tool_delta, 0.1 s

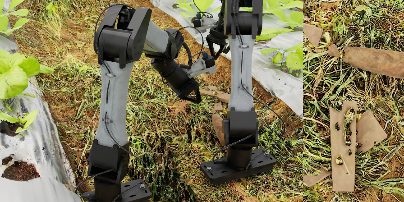R 226 602 1407, -12 99 4, 57 4 82, 75. L 137 667 1208, 61 77 15, 30 -5 -95, 0. Camera 763, 0 49 87, 100 0 0

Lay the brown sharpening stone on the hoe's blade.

R500500500500500500501 L520503468500511506500
